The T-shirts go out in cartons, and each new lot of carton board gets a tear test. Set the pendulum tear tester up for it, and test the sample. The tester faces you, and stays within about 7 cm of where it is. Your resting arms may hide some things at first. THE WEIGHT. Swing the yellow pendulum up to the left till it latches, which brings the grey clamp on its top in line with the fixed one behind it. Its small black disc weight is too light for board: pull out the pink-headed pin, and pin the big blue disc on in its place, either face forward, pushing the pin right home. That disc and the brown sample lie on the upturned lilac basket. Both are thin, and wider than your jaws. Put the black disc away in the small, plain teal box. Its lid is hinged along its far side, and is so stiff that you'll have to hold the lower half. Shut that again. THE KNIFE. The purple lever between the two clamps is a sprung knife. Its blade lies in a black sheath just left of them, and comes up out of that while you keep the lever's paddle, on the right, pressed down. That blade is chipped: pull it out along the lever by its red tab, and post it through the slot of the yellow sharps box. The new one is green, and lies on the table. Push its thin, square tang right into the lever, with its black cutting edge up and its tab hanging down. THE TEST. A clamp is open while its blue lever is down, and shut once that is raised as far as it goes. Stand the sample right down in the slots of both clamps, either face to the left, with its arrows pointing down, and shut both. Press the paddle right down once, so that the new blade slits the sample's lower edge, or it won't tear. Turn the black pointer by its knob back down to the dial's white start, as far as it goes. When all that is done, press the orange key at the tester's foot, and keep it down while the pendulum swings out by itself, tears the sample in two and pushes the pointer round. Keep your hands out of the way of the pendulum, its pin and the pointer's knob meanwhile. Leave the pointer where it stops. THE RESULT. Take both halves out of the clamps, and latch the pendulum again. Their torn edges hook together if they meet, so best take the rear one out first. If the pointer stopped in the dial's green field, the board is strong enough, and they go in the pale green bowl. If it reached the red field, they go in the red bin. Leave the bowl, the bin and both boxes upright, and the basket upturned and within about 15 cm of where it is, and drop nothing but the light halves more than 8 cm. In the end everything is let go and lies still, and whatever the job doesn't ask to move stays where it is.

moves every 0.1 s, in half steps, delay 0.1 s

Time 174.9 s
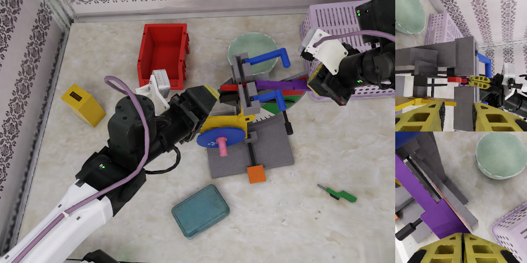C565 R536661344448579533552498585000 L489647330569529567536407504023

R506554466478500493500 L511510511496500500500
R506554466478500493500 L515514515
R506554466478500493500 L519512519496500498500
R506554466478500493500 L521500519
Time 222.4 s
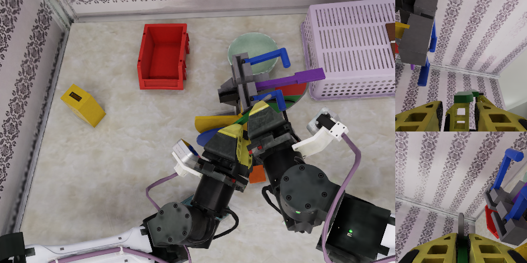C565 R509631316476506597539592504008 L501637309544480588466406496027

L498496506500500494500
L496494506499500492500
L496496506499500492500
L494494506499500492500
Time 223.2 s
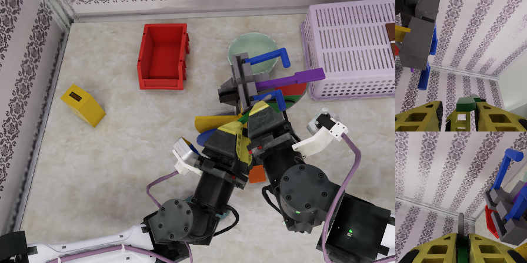C565 R509631316476506597539592504008 L501638310544481588465406497027

L498492498
L498492498
L496494498
L496492498
L494492500
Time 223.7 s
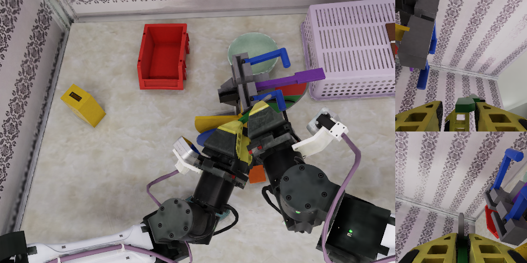C565 R509631316476506597539592504008 L501637310544480588464407497027

L494494500
L496498502
hold
L500506502
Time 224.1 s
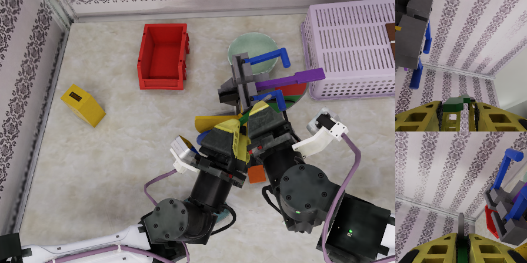C565 R509631316476506597539592504008 L500635310544479587462408497027

L500506502498500504473
L502506502498498504473
L500504500500498502488
R500504500 L500504500500498502488
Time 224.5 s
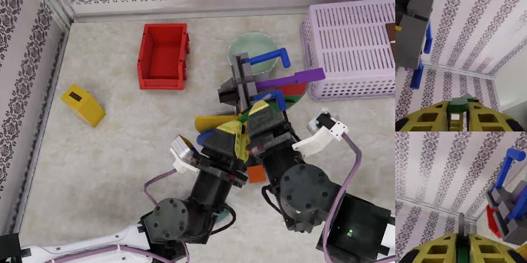C565 R509631316476506597538593504008 L500636310544479587462407497013

R500504500 L500504502500498502488
R500504500 L500504502
L500504500
L500504500
R500504500 L500504502
L500504502
L500504502
L500504500
L500504500
L500504502
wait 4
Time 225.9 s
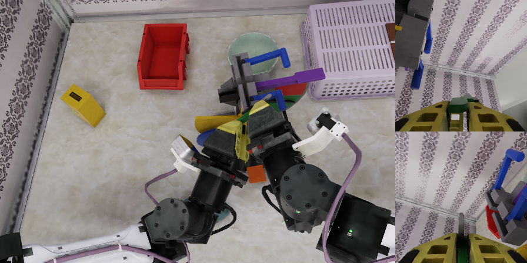C565 R509631317476506597538592504008 L500636310544479587462407497013

R500502500500498498523
R500502500500500498523
R500502500500500500517
hold
hold
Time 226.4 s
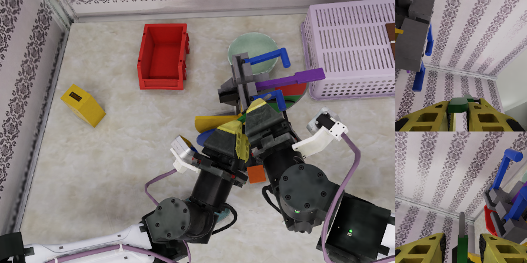C565 R509631316476507597539592503029 L500636311543479588464407496013

hold
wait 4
R519502477500506498500
R537506453500514496500
R537506455498514496500
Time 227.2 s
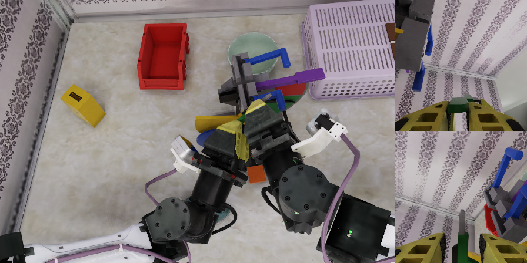C565 R509632315475507597540592503029 L500636311543479588464407496013

R532502464499502490500
R516502473499486484500
R507512478498474474500
R501518482500464466500
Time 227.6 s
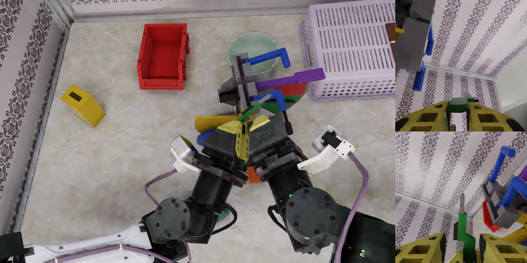C565 R510631309473507596542591505029 L500636311543480588463407497013

R499522490500460462500 L504516500495510512490
R506528498499460458500 L508534499492520527490
R508528499499460458500 L500546504489528539490
R510530497499458456500 L494558504487534547490
